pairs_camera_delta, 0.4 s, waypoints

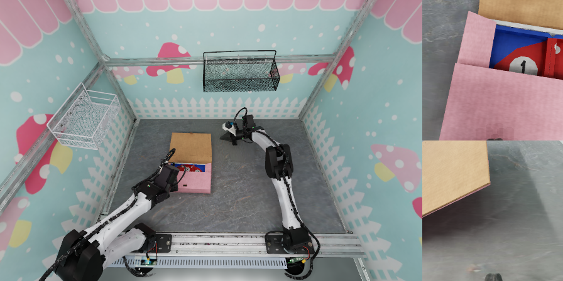R 66 -15 1047, -91 16 38, 10 -80 59, 0. L -205 195 843, -9 0 100, 99 -8 9, 0. Camera 881, -1 -59 -80

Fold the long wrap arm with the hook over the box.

R: position x=-51 y=+2 z=-6 rotation rx=-0.3 ry=-4.2 rz=-0.7 | L: position x=+0 y=+9 z=-10 rotation rx=+18.1 ry=-2.0 rz=-1.8
